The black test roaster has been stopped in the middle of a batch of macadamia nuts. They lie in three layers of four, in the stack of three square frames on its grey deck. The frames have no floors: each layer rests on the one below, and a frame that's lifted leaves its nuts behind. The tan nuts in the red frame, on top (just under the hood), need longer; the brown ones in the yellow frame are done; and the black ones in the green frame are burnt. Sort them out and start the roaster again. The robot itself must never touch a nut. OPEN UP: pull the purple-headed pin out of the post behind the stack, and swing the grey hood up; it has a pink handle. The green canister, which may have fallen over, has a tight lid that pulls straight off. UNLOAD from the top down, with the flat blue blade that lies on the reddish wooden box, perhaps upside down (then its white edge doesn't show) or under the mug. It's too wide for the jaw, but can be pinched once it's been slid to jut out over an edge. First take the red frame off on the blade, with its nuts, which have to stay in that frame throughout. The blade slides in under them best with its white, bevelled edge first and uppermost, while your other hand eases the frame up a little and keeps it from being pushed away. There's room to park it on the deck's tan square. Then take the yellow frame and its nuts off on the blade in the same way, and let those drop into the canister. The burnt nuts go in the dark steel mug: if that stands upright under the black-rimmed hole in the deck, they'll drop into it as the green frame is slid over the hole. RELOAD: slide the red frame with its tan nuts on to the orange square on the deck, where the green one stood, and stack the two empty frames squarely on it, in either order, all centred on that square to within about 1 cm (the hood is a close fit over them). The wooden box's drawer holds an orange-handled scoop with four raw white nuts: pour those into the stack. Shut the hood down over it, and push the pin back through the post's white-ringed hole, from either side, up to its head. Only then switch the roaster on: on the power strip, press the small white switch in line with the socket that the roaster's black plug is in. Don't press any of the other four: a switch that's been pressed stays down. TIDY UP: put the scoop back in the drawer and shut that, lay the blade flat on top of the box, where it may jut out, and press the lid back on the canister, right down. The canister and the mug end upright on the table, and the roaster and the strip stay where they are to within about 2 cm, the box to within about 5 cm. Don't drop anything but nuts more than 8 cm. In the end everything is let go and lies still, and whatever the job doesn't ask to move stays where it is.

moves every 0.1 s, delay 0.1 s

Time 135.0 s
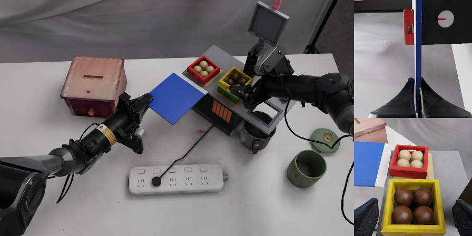C559 R538662372438555556566499575077 L480672365565507576495600495004

R493510501 L512497479500501499497
R495506499 L518494472
R496504499 L523490470502500498497
R496505498 L526486471503500498497
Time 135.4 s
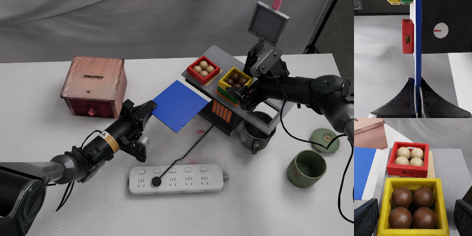C559 R537663372438554556567499575077 L485672358566509575495600493004

R495505498 L526485474504499498497
R496504499 L518488483503499498497
R498503499500500501478 L516489486503499498497
R499502500500500501478 L515490487502499498497
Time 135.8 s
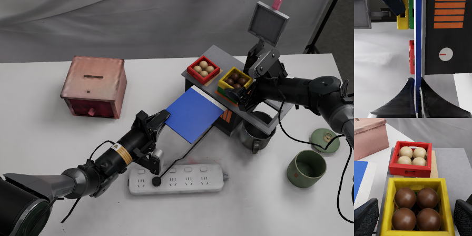C559 R536664372437554556566500575068 L492669351566507575496600495004

R500501500500500500488 L516490487
R501500500500500500493 L512492490
R501500500500500500493 L510495497
R501500500500500500493 L510497502
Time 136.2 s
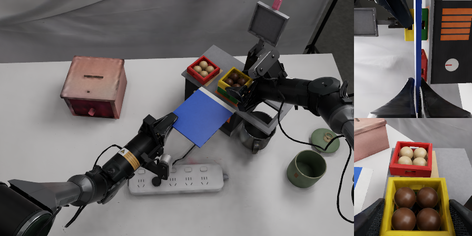C559 R536664372437554556566500575063 L496666347566505575498600496004

L511498504
L510497505
R502498501498500501490 L507498504
R502495501497500503490 L505500503
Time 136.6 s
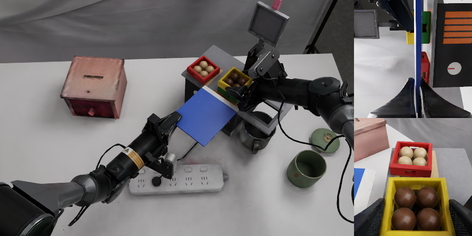C559 R536664372437554556566500575063 L498665348566504575498600496004

R502493501495500504490 L504501502
R501491500495499505490 L504501502
R501492499496499504490 L504501502
R501493499 L503501503
